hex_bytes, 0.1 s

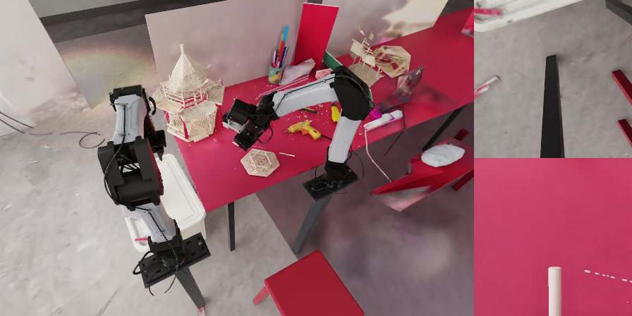R 15 756 667, -29 93 24, 61 -1 79, 4. L -269 660 527, 0 100 -1, 97 0 24, 32. Camera 836, 0 78 62, 100 0 0

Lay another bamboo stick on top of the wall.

76A86F7C68307FF77FFFF800800800800800800A5E
